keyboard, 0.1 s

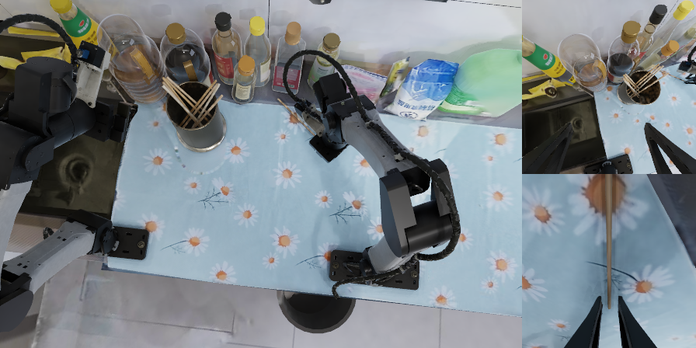R 161 1002 265, 0 100 2, 73 -1 68, 23. L -270 736 279, 23 79 56, 93 -1 -36, 93. Camera 1021, 0 98 20, 100 0 0

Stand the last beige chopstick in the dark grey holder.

R> x5
